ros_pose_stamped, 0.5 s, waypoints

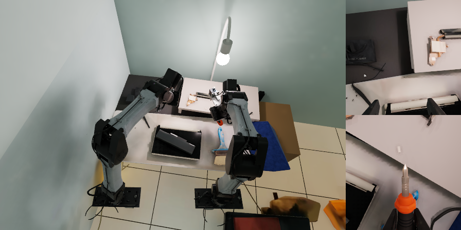R 360 -235 129, 28 10 -96, 37 -93 1, 24. L 419 -8 186, 51 -13 -85, -22 -98 1, 62. Camera -121 -34 931, 51 2 -86, 2 -100 -1
right_pose: {position: {x: 0.3598, y: -0.2348, z: 0.1295}, orientation: {x: -0.971, y: -0.185, z: -0.147, w: 0.022}}
right_gripper: {position: 0.0236}
left_pose: {position: {x: 0.4189, y: -0.0077, z: 0.1859}, orientation: {x: 0.957, y: -0.105, z: 0.268, w: 0.036}}
left_gripper: {position: 0.0621}

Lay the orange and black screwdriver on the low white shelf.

right_pose: {position: {x: 0.4688, y: -0.2815, z: 0.1256}, orientation: {x: -0.992, y: -0.032, z: -0.121, w: 0.006}}
right_gripper: {position: 0.0000}
left_pose: {position: {x: 0.4190, y: -0.0075, z: 0.1860}, orientation: {x: 0.957, y: -0.105, z: 0.268, w: 0.036}}
left_gripper: {position: 0.0628}
